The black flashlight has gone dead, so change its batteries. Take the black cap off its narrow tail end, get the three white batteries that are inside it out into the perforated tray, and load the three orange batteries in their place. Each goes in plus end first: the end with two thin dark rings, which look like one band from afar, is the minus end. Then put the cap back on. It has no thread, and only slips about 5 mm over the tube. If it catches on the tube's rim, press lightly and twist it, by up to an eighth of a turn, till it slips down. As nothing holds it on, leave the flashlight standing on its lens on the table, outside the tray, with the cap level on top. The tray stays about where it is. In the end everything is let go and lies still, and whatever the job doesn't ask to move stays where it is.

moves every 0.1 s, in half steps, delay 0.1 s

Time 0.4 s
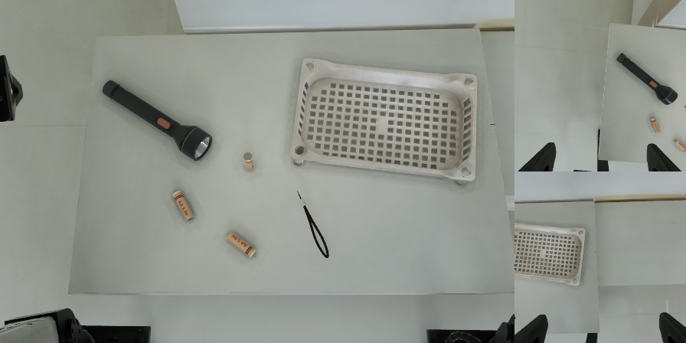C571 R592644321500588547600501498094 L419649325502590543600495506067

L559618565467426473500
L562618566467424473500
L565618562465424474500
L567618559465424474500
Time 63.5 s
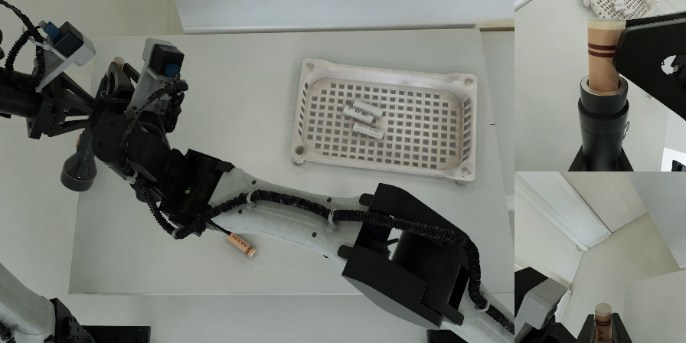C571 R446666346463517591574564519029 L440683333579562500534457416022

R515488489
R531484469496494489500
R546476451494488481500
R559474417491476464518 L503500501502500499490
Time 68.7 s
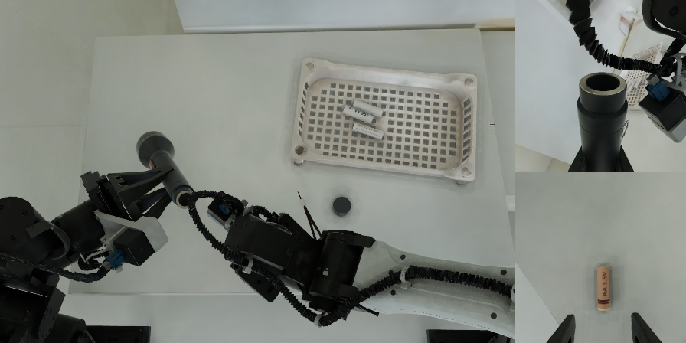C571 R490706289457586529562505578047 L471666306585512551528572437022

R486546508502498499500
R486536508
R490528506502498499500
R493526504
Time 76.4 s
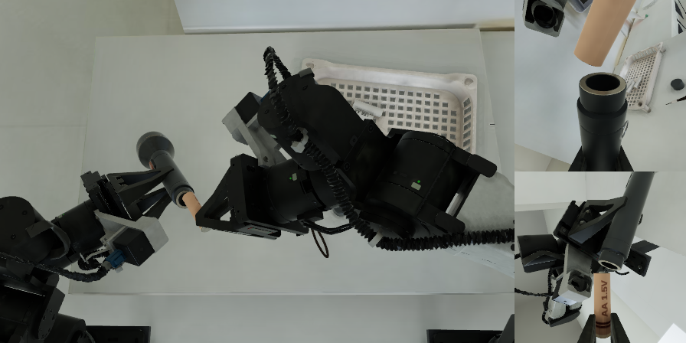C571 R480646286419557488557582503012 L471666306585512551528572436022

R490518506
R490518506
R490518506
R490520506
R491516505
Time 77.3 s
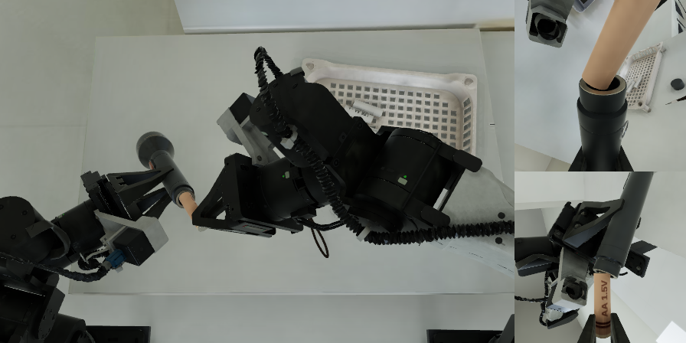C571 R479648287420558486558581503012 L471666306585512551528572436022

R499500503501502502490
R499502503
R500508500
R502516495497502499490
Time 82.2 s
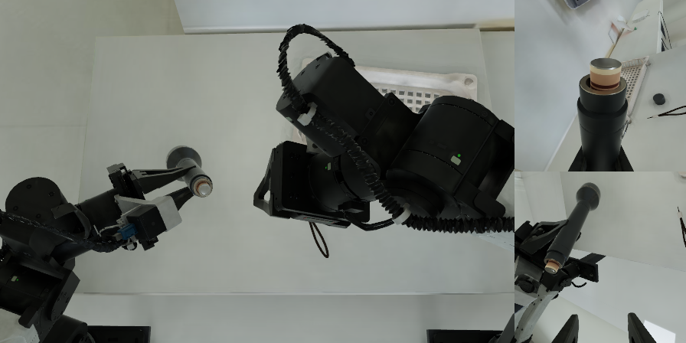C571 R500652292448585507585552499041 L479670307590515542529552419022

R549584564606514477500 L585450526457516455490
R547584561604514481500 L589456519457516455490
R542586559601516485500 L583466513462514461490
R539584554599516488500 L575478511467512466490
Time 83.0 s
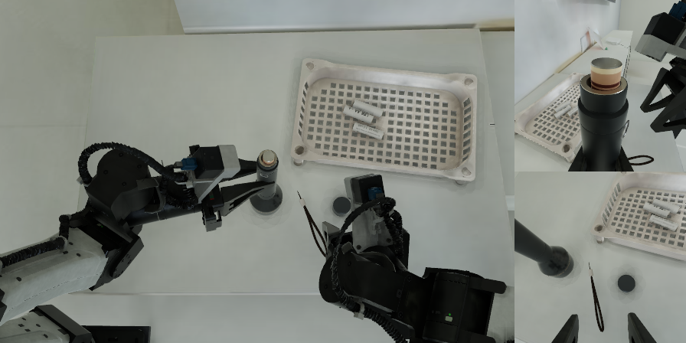C571 R523696297471563572596515525041 L501680310597510521521502402022

R521544525558510497500 L505510502506498490490
R521536518548508496500 L502518499503498494490
R517518514536506498500 L500516496502498495490
R514506508529506498500 L500514496
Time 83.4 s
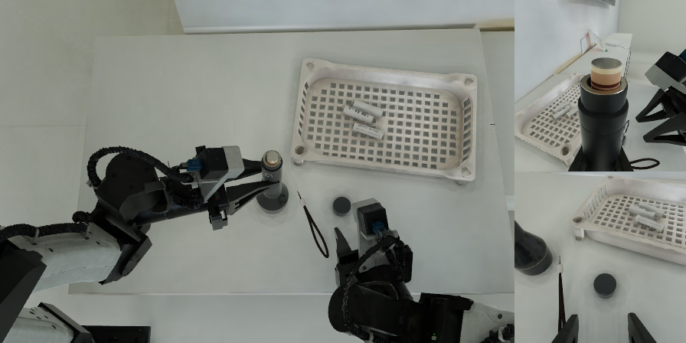C571 R527708299475551582596504526041 L502683311597508521521503402022

R511496508521506497500 L500510496
R514496504516504496500 L499508494
R516498505515504494500 L499508494498498497490
R517500502514504492500 L499510494
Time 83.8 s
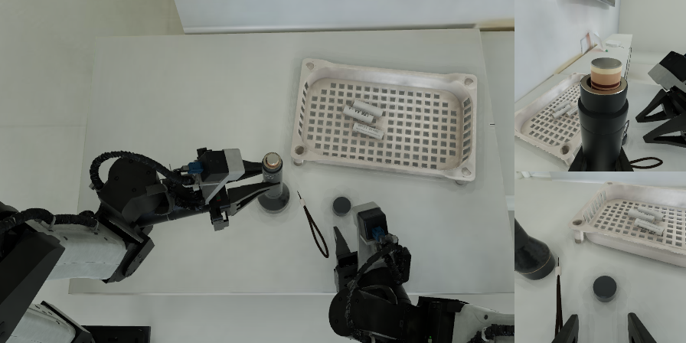C571 R526707299475548584596505526041 L502684311598507521521504402022

R517500502512504493500 L499510494
R520500503511504491500 L497510495
R519500501511504491500 L497510495
R517500502511504491500 L496510493
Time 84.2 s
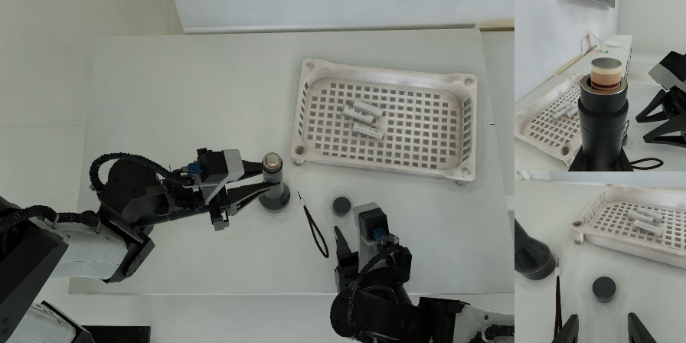C571 R527707299475546585596504526041 L502684311598506521521504402022

R511498503509504495500 L499510494
R506498503505504497500 L500510496
R504496503 L501510497
L499510498
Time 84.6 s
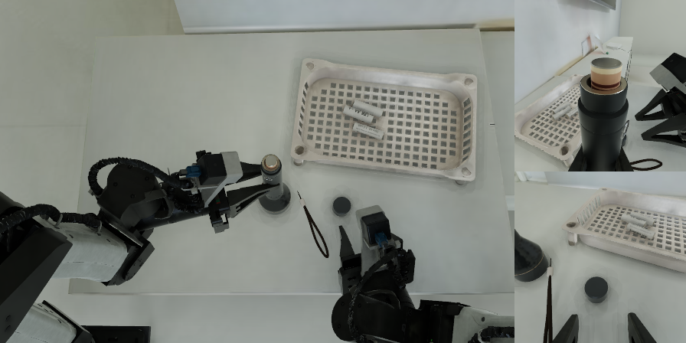C571 R529707300478544587597501525041 L502684310597505522522504402022

L499510498
L499510498
L499508498
L499508498
L499508498
L499508498
L499508498
L499508498
L499508498
L499508498
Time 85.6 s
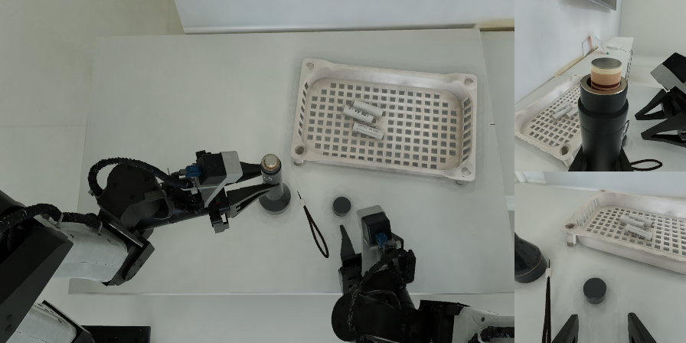C571 R529707300478543587597500524041 L502684310597505522522503403022

L499508498
L499508498
L499508498
L499508498
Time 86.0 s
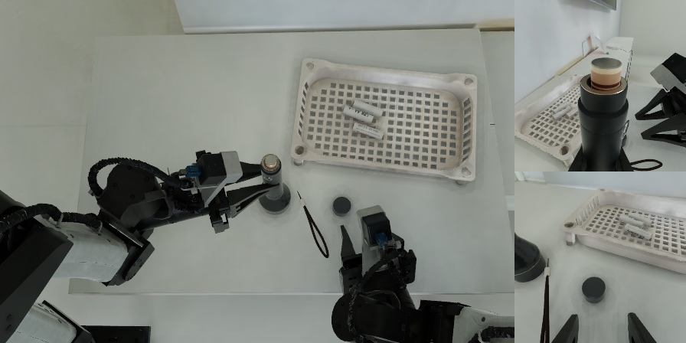C571 R529707300478544587597500524041 L502684310597505522522503403022

L499508498
R496500500 L499508498
L499506498
R486500508501498506500 L499506498
R476498518501496511500 L499504498
R467508532503496510500 L499504498
R464516543502496508500 L499504498
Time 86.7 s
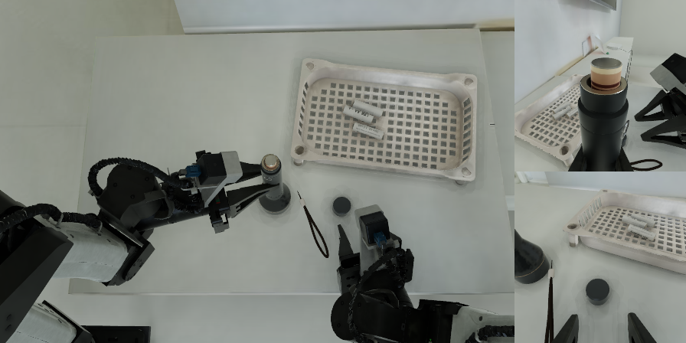C571 R528707301477543587597501525041 L502684310597505522522503403022

R467520544503498505500 L499504498
R466512542502496508500 L499504498
R469504535503496510500 L499504498
R478504531502498508500 L499504498
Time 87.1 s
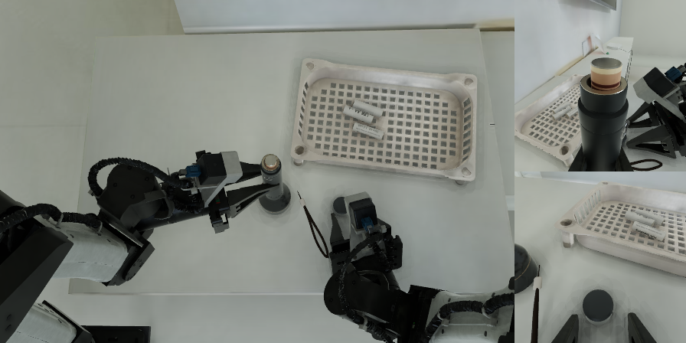C571 R526713307479544587597500524041 L502684310597505522522503403022

R485502522503498505500 L499504498
R489502517 L499504498
R492500511 L500504500
R493500508
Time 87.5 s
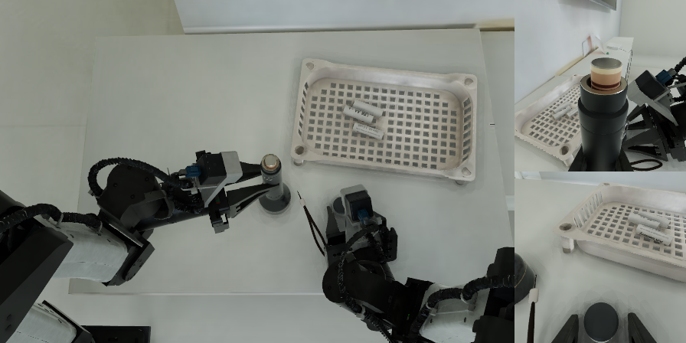C571 R525713309479544587597500524041 L502684310597505522522503403022

R495500507 L499504498
R497502506 L499504498
R497504506500500500495 L500504500
R498504505500500500495 L499504498
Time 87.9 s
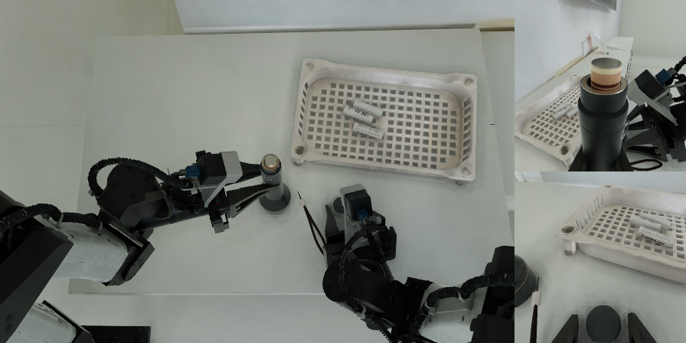C571 R524713309478543588597501524040 L502684310597505522522503403022

R498502505500500500494 L499504498
R496498505501498502494 L499504498
R497498502501498502494 L499504498
R497498502501500502494 L499504498
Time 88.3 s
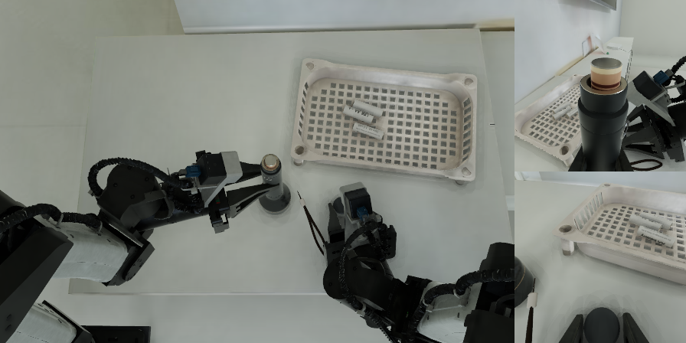C571 R524713310478543587597501524031 L502684310597505522522503403022

R500500500500500500494 L499504498
R500500500500500500494 L499504498
R500500500500500500494 L500504500
R500500500500500500495 L499504498
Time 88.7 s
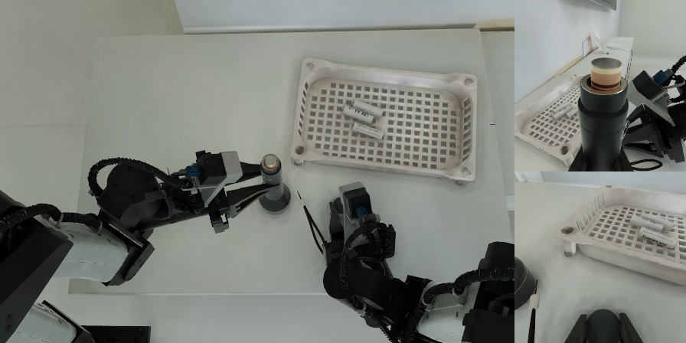C571 R524713310478543588597501524027 L502684310597505522522503403022

R500500500500500500495 L500504500
R500500500500500500507 L499504498
L499504498
L500504500
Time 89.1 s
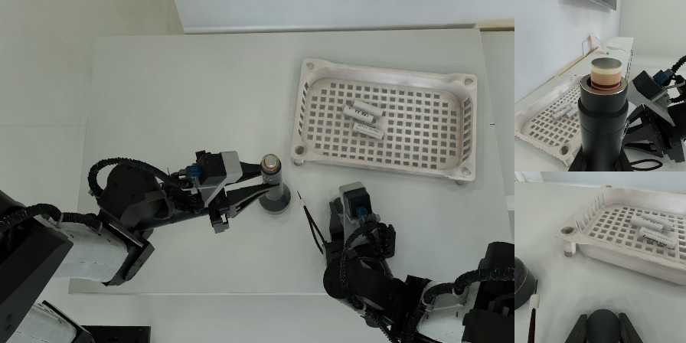C571 R524713310478543588597501524026 L502684310597505522522503403022

L499504498
hold
L499504498
L500504500
L500504500
R502502499499500498490 L499504498
R503504498498500497490
R507496496496498493504 L500504500
R506488494495498491500 L499504498
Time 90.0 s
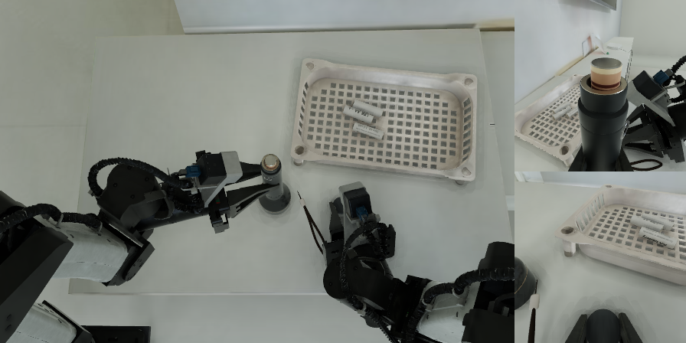C571 R524713310478543587597501524026 L502684310597505522522503403022

R500462491496488489500 L499504498
R491440489499480489490 L500504500
R478412485502466492490 L500504500
R467400482505454493504 L499504498
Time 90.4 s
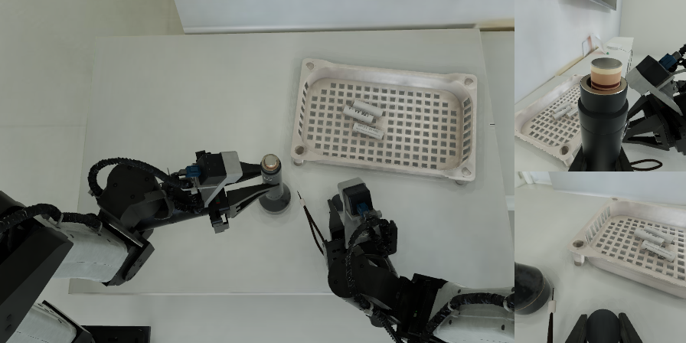C571 R522705309472542586595502530026 L502684310597505522522503403022

R457384476508442493500 L500504500
R448376472510434494500 L500504500
R443368468511430496500 L499504498
R439366465513428499490 L499504498
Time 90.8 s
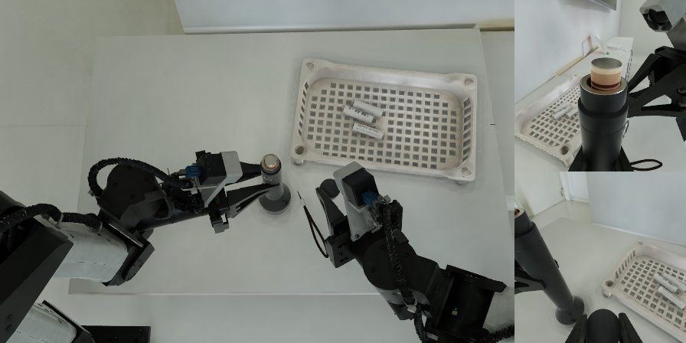C571 R516682308450532580585504552026 L502684310597505522522503403022

R442370466514432501490 L499504498
R443372468515436503504 L500504500
R445396480514448504500 L500504500
R449412490512458505490 L500504500
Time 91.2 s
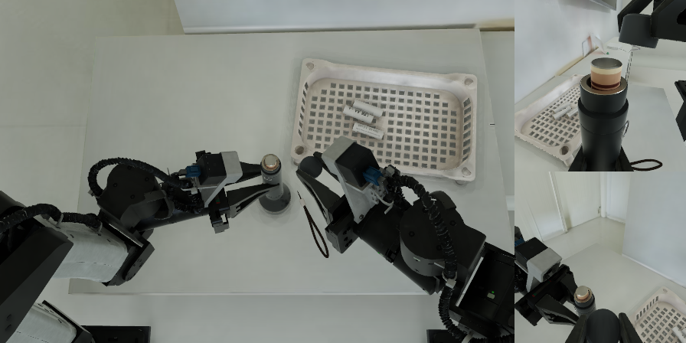C571 R508659307429522566568502573026 L502684310597505522522503403022

R453454499505472502490 L500504500
R457482505502482499504 L500504500
R468498504499488498500 L500504500
R479494503501494502490 L500504500
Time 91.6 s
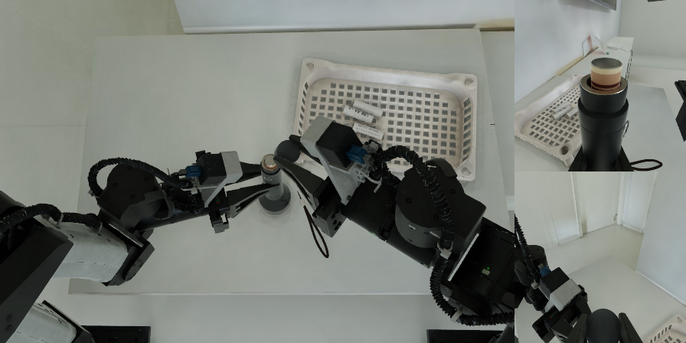C571 R501653309421521558560500580026 L502684310597505522522503403022

R488480500503494505490 L499504498
R492472498507496508504 L500504500
R491468496507496508500 L500504500
R494468497507496508490 L499504498
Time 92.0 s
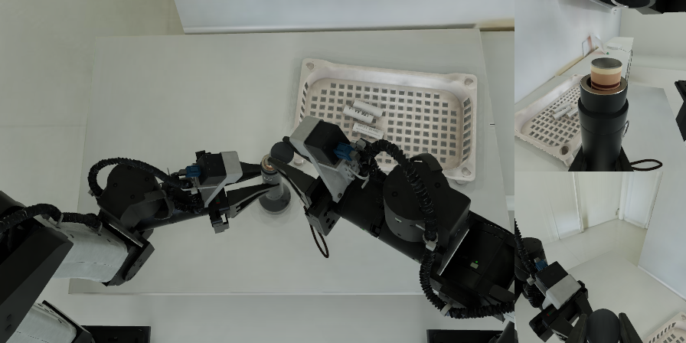C571 R500656309421524557559500581026 L502684310597505522522503403022

R494468497505496509490 L499504498
R494468497505496509504 L500504500
R494472497505496509500 L500504500
R496480497503498505490 L500504500
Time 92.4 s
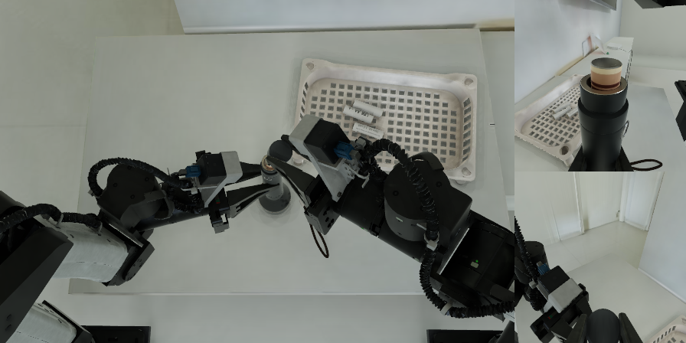C571 R499654309421522557558500581026 L502684310597505522522503403022

R498488497 L500504500
R499492498501500502504 L499504498
R501496497 L500504500
R502498499500500500490 L500504500
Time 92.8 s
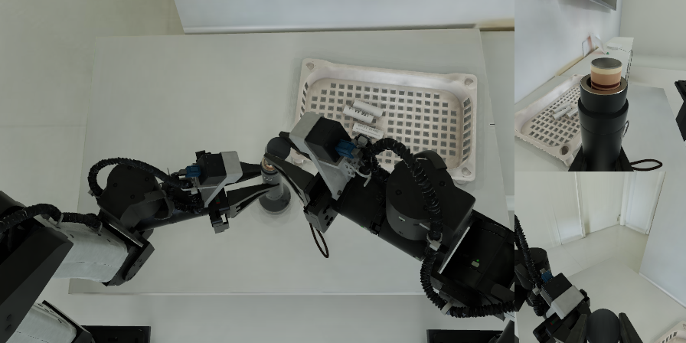C571 R499652309420520557558500582026 L502684310597505522522503403022

L499504498
R498500501501500502504 L499504498
R495500503 L500504500
R490508506502500503490 L500504500
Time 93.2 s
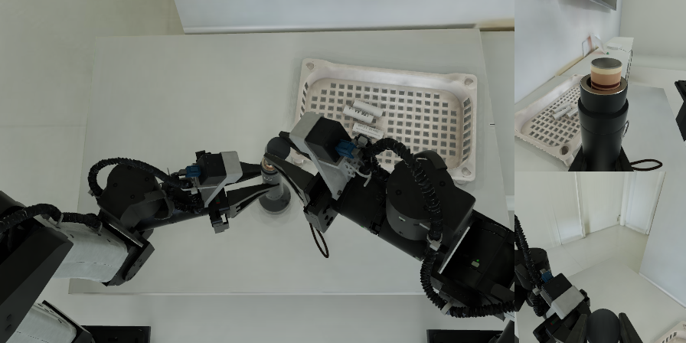C571 R499652309420519557558500582026 L502684310597505522522503403022

R487520510 L500504500
R487534510500500500504 L500504500
R492546507
R497552502495500496490 L499504498
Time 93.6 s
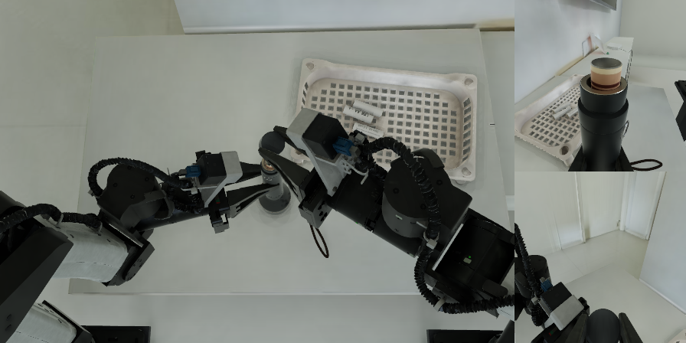C571 R497650311419515557558500582026 L502684310597505522522503403022

R500560500494500494490 L500504500
R502562499493500492504 L500504500
R502562499492500490500 L500504500
R503554498493500492490 L500504500
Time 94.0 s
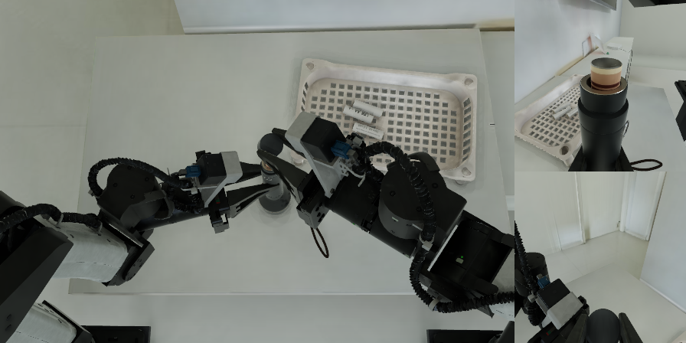C571 R497653311419515557558500582026 L502684310597505522522503403022

R502548499493500492490 L500504500
R503546496493500492504 L500504500
R501544497493500492500
R502544499493500492490 L500504500
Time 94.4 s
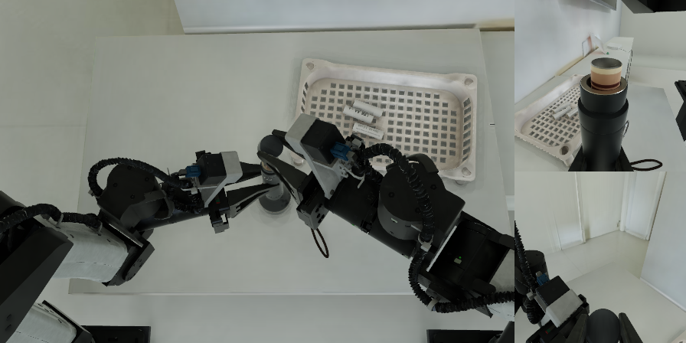C571 R497654311419515557558500582026 L502684310597505522522503403022

R504546500493500492490 L500504500
R503540498493500492504 L500504500
R501522497495500496500 L500504500
R499506498499500498490 L500504500
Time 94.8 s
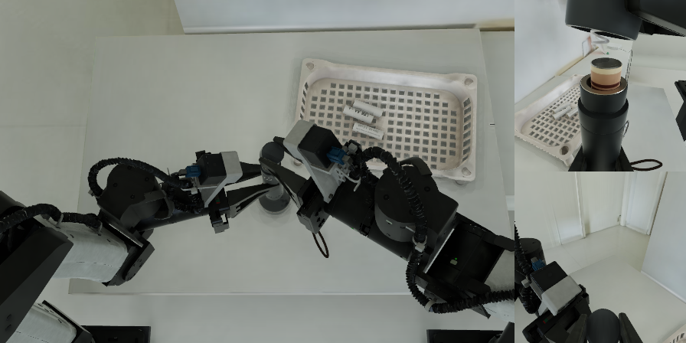C571 R497659310420519557558500582026 L502684310597505522522503403022

L499504498
R501504502499500498504 L500504500
L500504500
R501502497500500500490 L500504500
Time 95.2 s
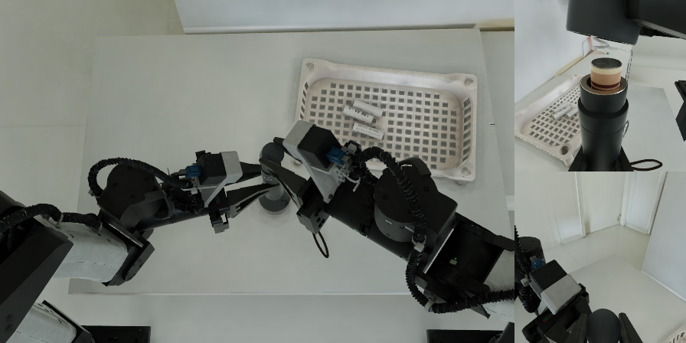C571 R497659310420519557558500582026 L502684310597505522522503403022

R498502492 L500504500
R499502494500498500504 L500504500
R500502496 L500504500
R500500496503498501490 L500504500
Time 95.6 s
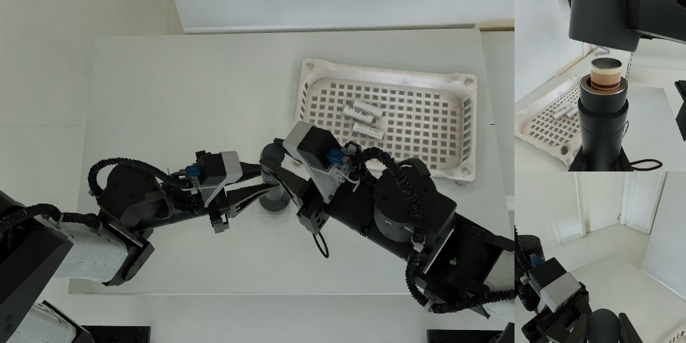C571 R497660310420519556558500582026 L502684310597505522522503403022

R500502496 L500504500
R498502497503498501504
R498500497 L500504500
R499502498504500503490 L500504500
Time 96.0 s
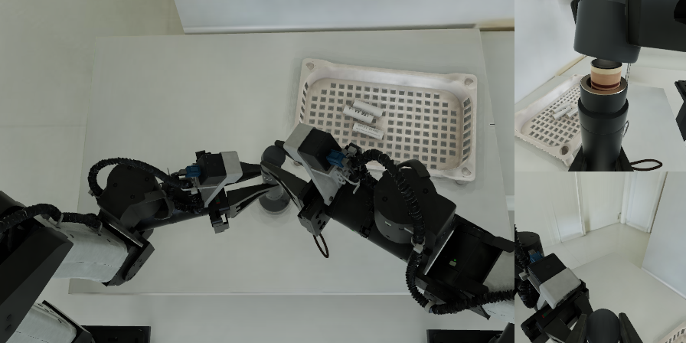C571 R497661310420520556558500582026 L502684310597505522522503403022

R500506500 L500504500
R500508500503500501504
R500506500
R502506499503500501490 L500504500
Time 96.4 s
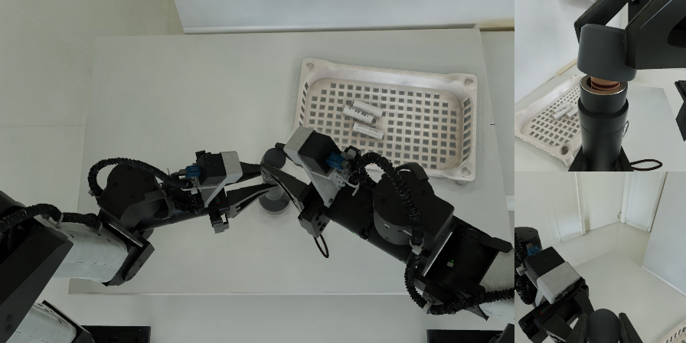C571 R498663310420520556558500582026 L502684310597505522522503403022

R502508499
R500506500503500501504
R500506500 L500504500
R501504502500500500490 L500504500
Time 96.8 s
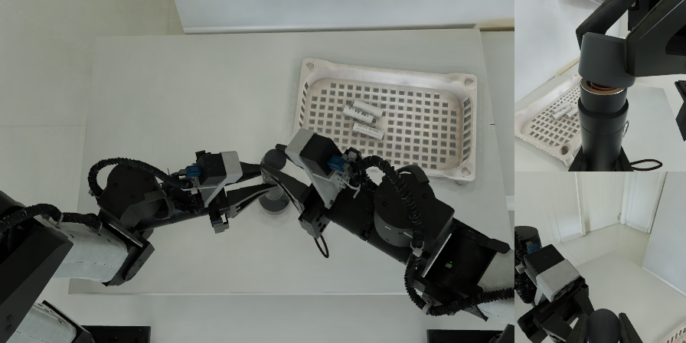C571 R498664310420519556558500582026 L502684310597505522522503403022

hold
R502502499500500500504
L500504500
R500502500500500500490
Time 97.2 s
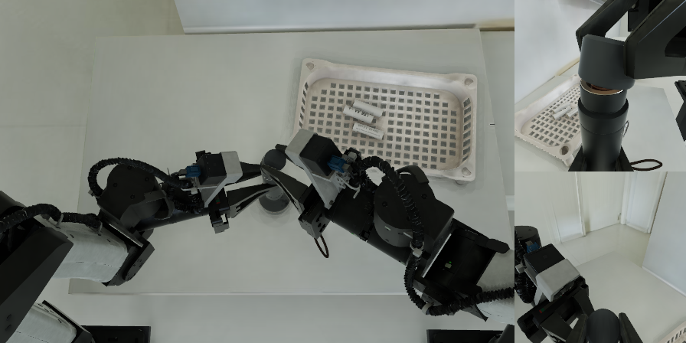C571 R498664310420519556557500582026 L502684310597505522522503403022

R502504499
R497502499500500500504
R495502498
R494504501499500498490
